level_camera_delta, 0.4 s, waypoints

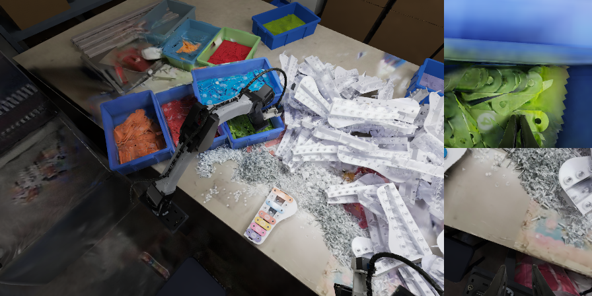R 329 677 -53, 10 92 38, 96 0 -27, 29. L 185 784 563, 37 92 12, 34 -2 -94, 7. Camera 823, 0 87 50, 100 0 0

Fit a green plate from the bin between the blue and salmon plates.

R500500500500500500499 L503452481500499502497
